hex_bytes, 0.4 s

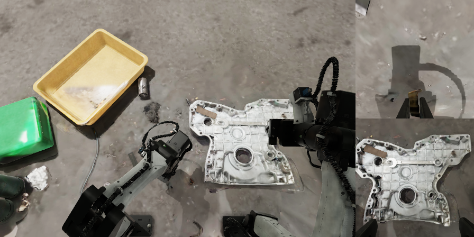R 306 579 207, -2 89 45, 100 2 0, 94. L -42 837 133, -1 100 -2, 52 2 85, 12. Camera 885, 0 92 38, 100 0 0

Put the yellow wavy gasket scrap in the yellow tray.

8008008008008008000007FE80A7F27F87FF800FFF
